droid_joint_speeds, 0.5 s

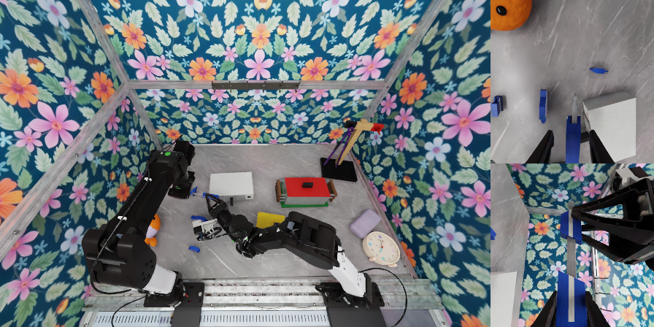R joints 67 131 70 72 24 -101, 296 206 173, 73 67 13, -17 0 98, 26. L joints -7 90 84 -73 -10 -88, 316 298 191, 19 16 -97, 97 -15 16, 37. Camera -44 63 804, 63 0 -77, 0 -100 0

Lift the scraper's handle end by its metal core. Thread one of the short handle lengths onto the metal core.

[0.00, -0.40, -0.38, -0.25, 0.02, 0.60, 1.00, 0.16, -0.07, 0.11, -0.18, 0.05, 0.17, 0.60]
